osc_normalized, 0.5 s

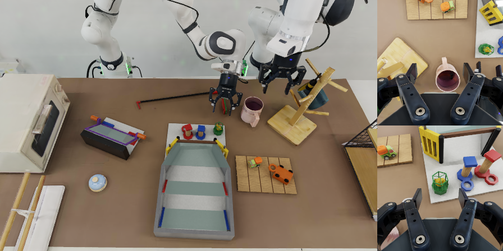R 423 147 80, 77 -19 -61, -25 -97 -1, 65. L 480 306 271, 18 -1 -98, -8 -100 0, 73. Camera 1060 -9 886, -58 1 -82, 1 100 1

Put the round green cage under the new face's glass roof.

[0.138, -0.031, -0.109, 0.000, 0.000, 0.000, -0.47, 0.000, 0.000, 0.000, 0.000, 0.000, 0.000, -0.65]
